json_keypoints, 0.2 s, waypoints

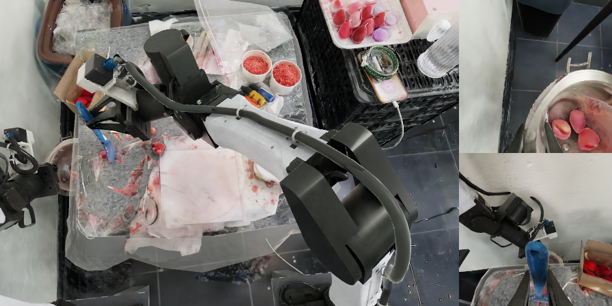R 350 181 161, -6 96 -28, 98 1 -18, 16. L 328 353 -51, 56 -3 -83, 8 -99 8, 18. Camera 118 1 682, 28 -8 -96, -10 -99 5
{"right": {"points": [357.6, 65.6, 194.7, 332.2, 180.5, 164.7, 367.7, 180.9, 158.2]}, "left": {"points": [260.6, 356.1, 48.2, 329.0, 334.0, -49.7, 326.1, 371.8, -52.9]}}

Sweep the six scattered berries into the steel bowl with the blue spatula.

{"right": {"points": [359.3, 89.1, 197.6, 343.3, 204.6, 167.3, 363.0, 204.5, 163.4]}, "left": {"points": [260.5, 356.3, 48.3, 328.4, 342.9, -50.3, 326.8, 363.3, -52.0]}}
